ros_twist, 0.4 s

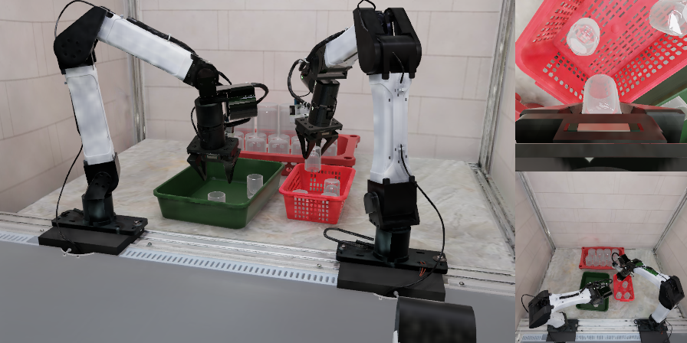R 324 -108 121, 18 18 -97, -69 73 0, 40. L 148 86 103, 26 0 -97, 2 100 1, 59. Camera -870 -264 489, 92 23 -33, 24 -97 0

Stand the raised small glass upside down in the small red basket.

right_twist: {linear: {x: -0.004, y: 0.000, z: -0.110}, angular: {x: 0.00, y: 0.01, z: 0.01}}
right_gripper: {position: 0.029}
left_twist: {linear: {x: -0.016, y: 0.003, z: -0.086}, angular: {x: 0.02, y: -0.01, z: -0.01}}
left_gripper: {position: 0.058}
